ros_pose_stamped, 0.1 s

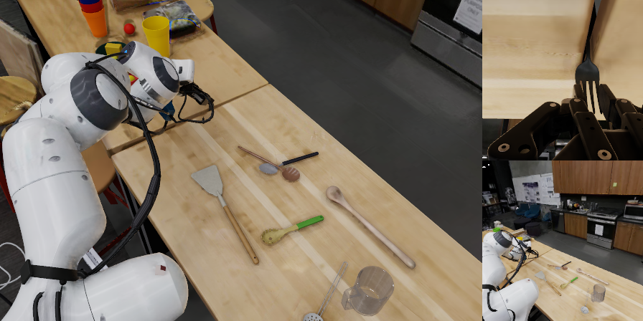R 635 508 45, 63 -13 -76, 20 98 0, 24. Camera -12 -292 919, 46 47 -75, 71 -71 0
pose: {position: {x: 0.6353, y: 0.5081, z: 0.0449}, orientation: {x: 0.093, y: 0.934, z: -0.036, w: 0.343}}
gripper: {position: 0.0241}

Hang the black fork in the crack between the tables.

pose: {position: {x: 0.6352, y: 0.5081, z: 0.0449}, orientation: {x: 0.093, y: 0.934, z: -0.035, w: 0.343}}
gripper: {position: 0.0644}
